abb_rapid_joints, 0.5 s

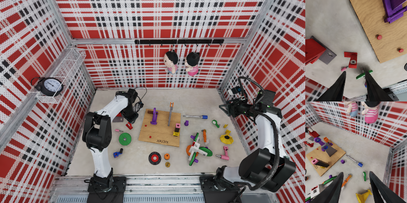R joints -29 77 73 -49 -45 -42, 346 -357 281, 72 41 -57, 49 -87 -1, 61. L joints -17 110 89 -66 -1 26, 358 200 108, 5 1 -100, -68 -74 -3, 46. Camera -126 56 880, 64 0 -77, -1 -100 0
T_ROB_R: MoveAbsJ [-28.9,77.1,73.5,-48.5,-44.8,-42.1], vmax, fine, tool0;
T_ROB_R: g_MoveTo 60.5;
T_ROB_L: MoveAbsJ [-16.6,110.0,89.2,-66.3,-1.3,25.8], vmax, fine, tool0;
T_ROB_L: g_MoveTo 46.0;

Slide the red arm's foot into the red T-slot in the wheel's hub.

T_ROB_R: g_MoveTo 59.8;
T_ROB_L: MoveAbsJ [-14.2,111.6,90.7,-68.4,-0.5,30.7], vmax, fine, tool0;
T_ROB_L: g_MoveTo 45.5;
